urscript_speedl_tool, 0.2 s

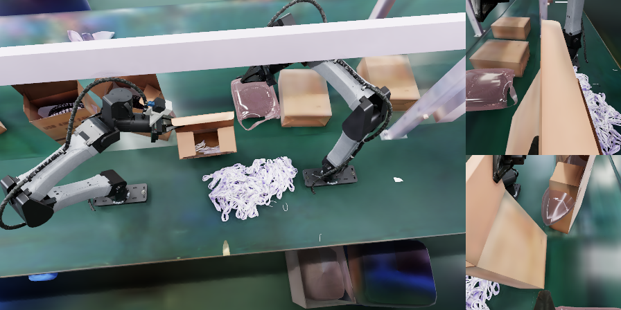R 30 721 560, -84 51 -20, -22 2 98, 0. L -166 749 418, 94 32 14, 14 1 -99, 2. Camera 1048, -1 92 39, 100 1 0

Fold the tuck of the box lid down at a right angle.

speedl(in_tool([-0.001, -0.004, -0.001, 0.01, -0.02, 0.01]), a=5) # right
rq_move(255) # right
speedl(in_tool([0.002, 0.033, 0.002, -0.06, 0.02, 0.02]), a=5) # left
rq_move(255) # left
